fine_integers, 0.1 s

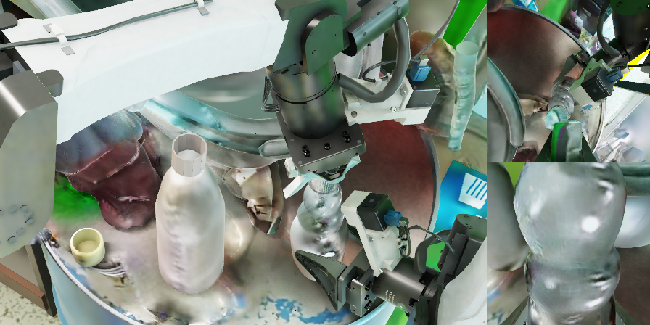R 328 -119 48, 45 86 -25, 89 -46 2, 67. L 324 -100 203, 10 -34 -94, -92 -40 4, 20. Camera -116 -36 784, 58 3 -81, 18 -98 10
32822,-11867,4771,-17778,-10925,-13887,6678,32358,-9974,20288,24184,-15700,4024,1997

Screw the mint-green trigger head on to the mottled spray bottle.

32818,-11860,4780,-17766,-10935,-13891,2665,32568,-9868,19374,22033,-18377,3334,0
